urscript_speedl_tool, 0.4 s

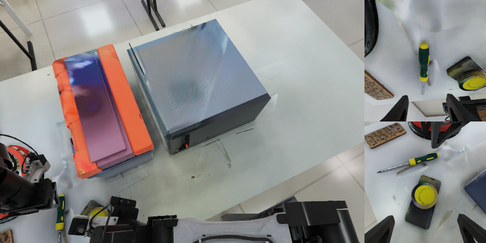R -199 598 -22, -71 69 14, 17 -3 99, 87. L -372 615 21, 5 97 -23, 98 0 21, 53. Camera 713, 0 91 41, 100 0 0

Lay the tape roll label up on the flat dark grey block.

speedl(in_tool([-0.001, -0.001, 0.002, 0.00, 0.00, 0.00]), a=5) # right
rq_move(11) # right
speedl(in_tool([0.000, 0.000, 0.000, 0.00, 0.00, 0.00]), a=5) # left
rq_move(104) # left
